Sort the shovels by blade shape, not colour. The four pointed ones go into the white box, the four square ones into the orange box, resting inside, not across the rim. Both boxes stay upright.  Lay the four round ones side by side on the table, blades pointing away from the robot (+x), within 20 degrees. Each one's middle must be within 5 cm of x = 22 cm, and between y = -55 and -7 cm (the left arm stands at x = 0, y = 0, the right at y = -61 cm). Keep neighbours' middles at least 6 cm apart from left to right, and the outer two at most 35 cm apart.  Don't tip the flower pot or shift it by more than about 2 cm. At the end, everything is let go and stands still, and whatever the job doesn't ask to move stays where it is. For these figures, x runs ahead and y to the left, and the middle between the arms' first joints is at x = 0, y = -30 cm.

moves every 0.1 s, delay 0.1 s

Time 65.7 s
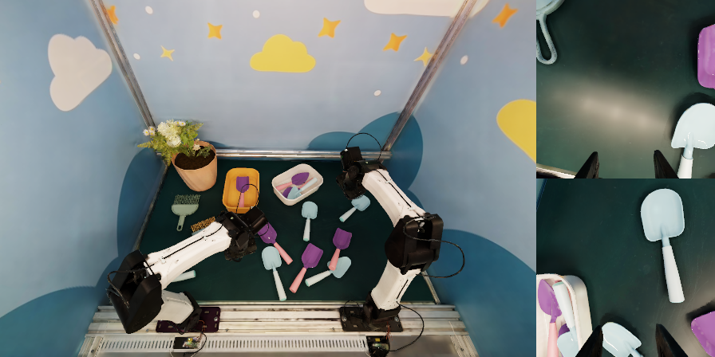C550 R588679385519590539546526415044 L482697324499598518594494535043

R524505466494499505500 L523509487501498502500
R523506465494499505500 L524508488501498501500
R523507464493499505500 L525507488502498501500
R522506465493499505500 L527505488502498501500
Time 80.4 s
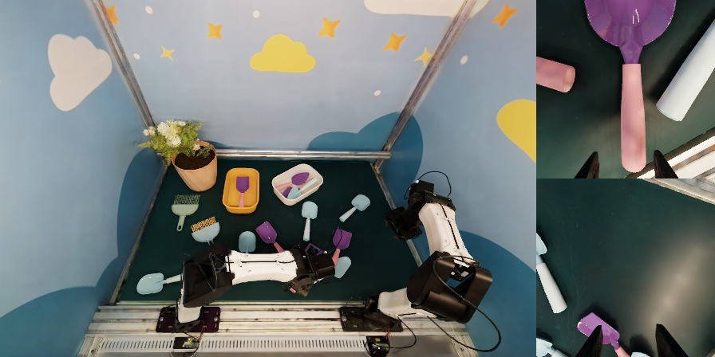C550 R622686344508598518535514407044 L531710304510598515581501442042

hold
hold
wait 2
L501507500
L501512500
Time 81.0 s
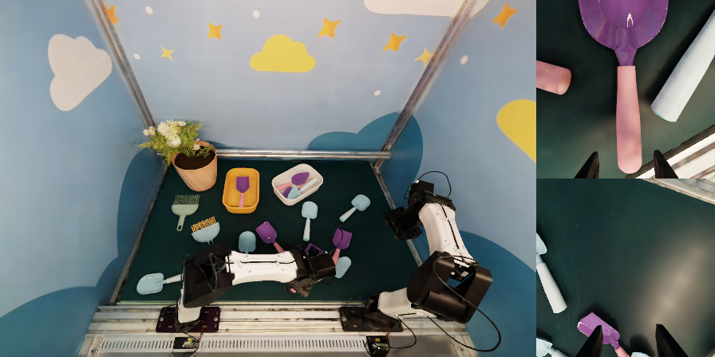C550 R622686344508598518535514407044 L531710304511598515581500441042

L501517500
L499520500
L497519500
L496517500
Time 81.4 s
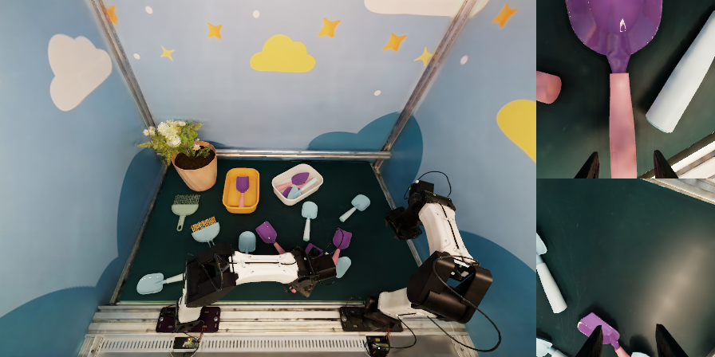C550 R622686344508598518535514407044 L533713304513598516581499441042

L495516499
L494516499
L494517499
L494514499
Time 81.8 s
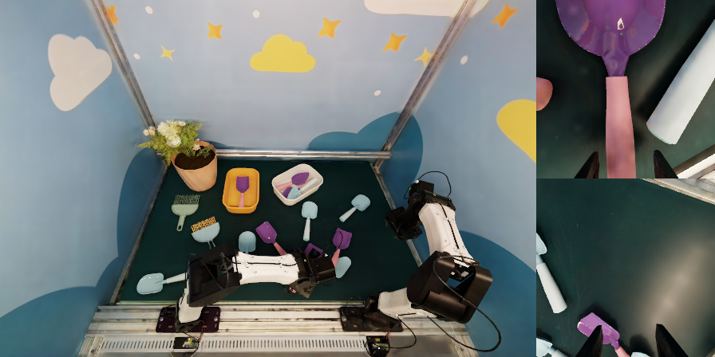C550 R622686344508598518535514407044 L534716304513598516581499441042

L494511499
L494508499
L493508499
L493508499499499503500
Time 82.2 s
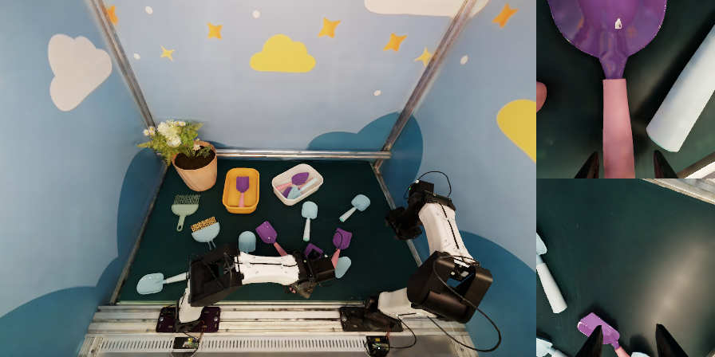C550 R622686344508598518535514407044 L534717304513598516581498441042

L493507499
L495504500
L496502500
L498500500
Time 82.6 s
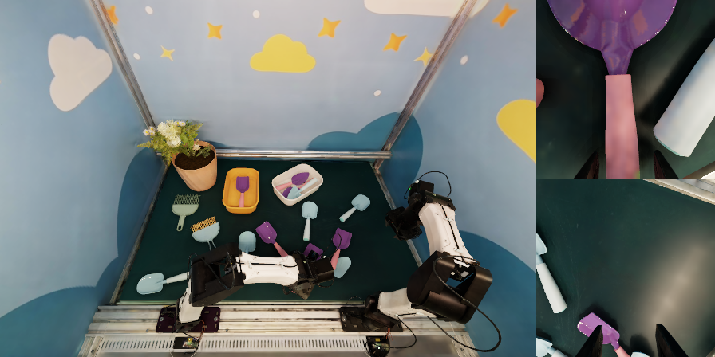C550 R622686344508598518535514407044 L533719304511598515581500441042

hold
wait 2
L499500500500500500466
L499500501500500500466
L499500501500500500482
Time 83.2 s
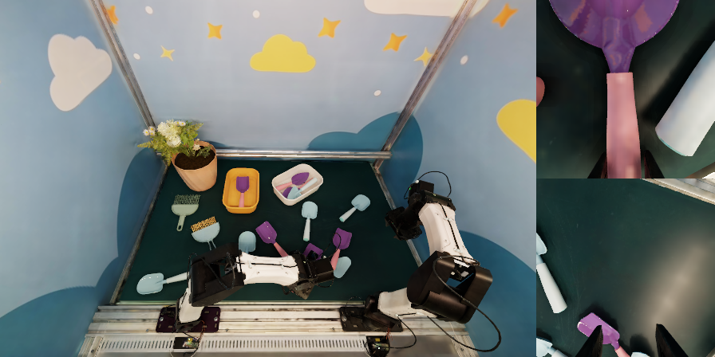C550 R622686344508598518535514407044 L532719304511598515581500441025

L500499500500500500486
L500500500500500500486
L500500500500500500486
L500490500
L500480500
L500467500
L503455501
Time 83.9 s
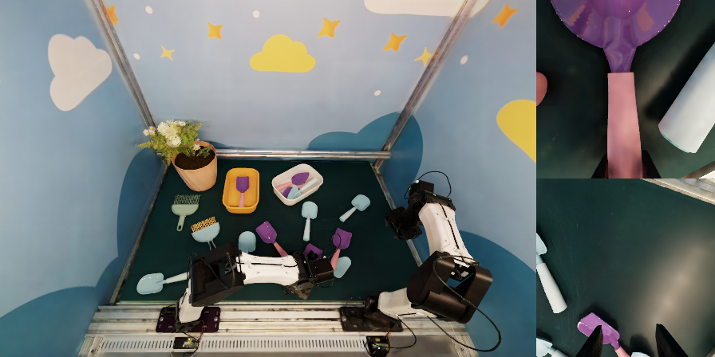C550 R622686344508598518535514407044 L531718303509599515581502441023

L505460501501500496490
L504468501501500496490
L501480500501500497490
L502485501
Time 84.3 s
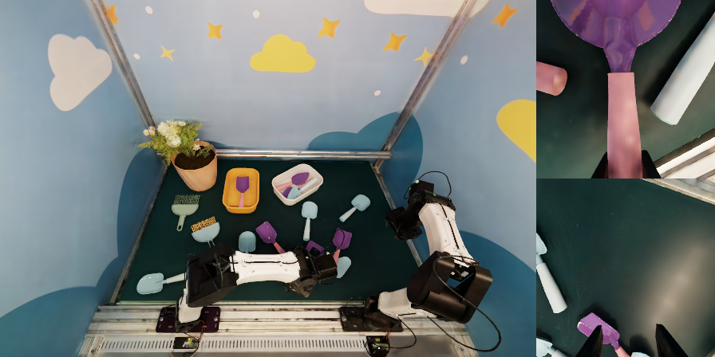C550 R622686344508598518535514407044 L531711303508599515581502441023

L505485501501500496490
L506485502501500496490
L507486501501500496490
L506488501501500496490
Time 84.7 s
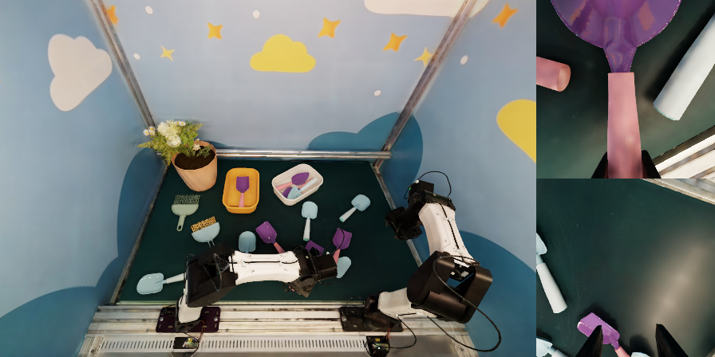C550 R622686344508598518535514407044 L531710303508599514581502441023

L503493501
hold
hold
hold
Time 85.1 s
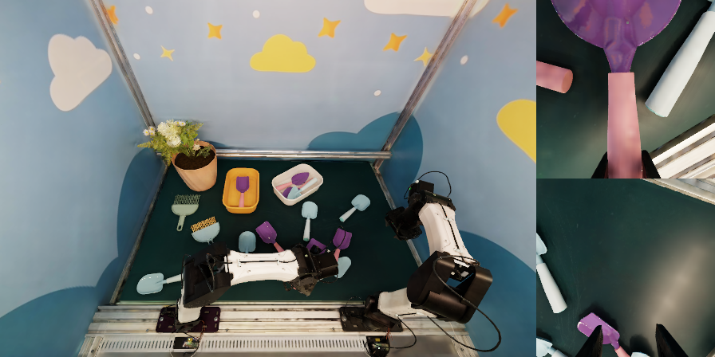C550 R622686344508598518535514407044 L532707303511598515581500441023

L500502500
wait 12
L497498504500498500490
L493494508499497501490
L485490518499495501490
L478486527498493501490
L473483533499493501490
L471481532499495500490
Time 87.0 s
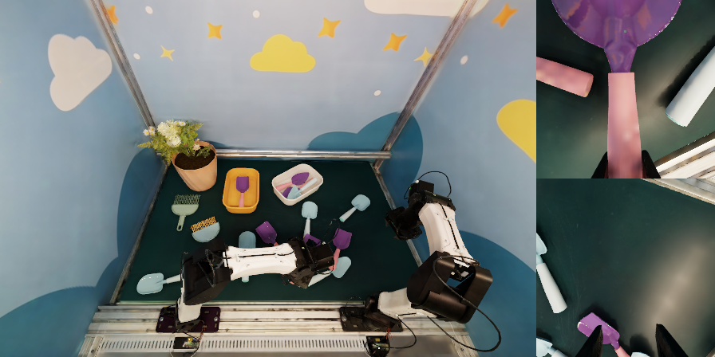C550 R622686344508598518535514407044 L529706309508599514585501447023

L471481530499497500490
L470484529499498500490
L469487528499498501490
L469488528499498501490
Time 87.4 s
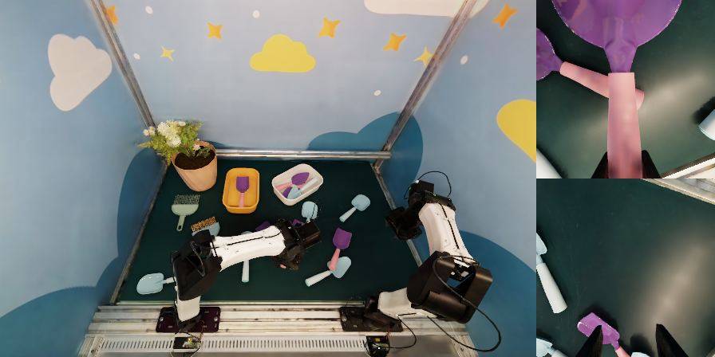C550 R622686344508598518535514407044 L521702321508599514589499454023

L469489527498499502490
L469489528498499501490
L471488528499499501490
L473486529499499500490
